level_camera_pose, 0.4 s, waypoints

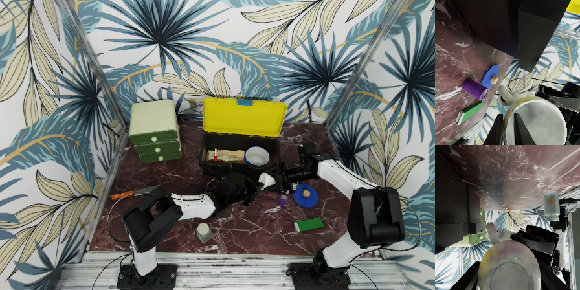R 199 746 402, -88 47 1, -2 -3 -100, 60. L 178 769 391, 81 38 44, 16 -87 46, 11. Camera 904, 1 79 61, 100 -1 0
R550687351412547501498497400060 L545692348581538544516413546011

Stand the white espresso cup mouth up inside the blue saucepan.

R550686350412547500495491401058 L545693347581539544517413546000
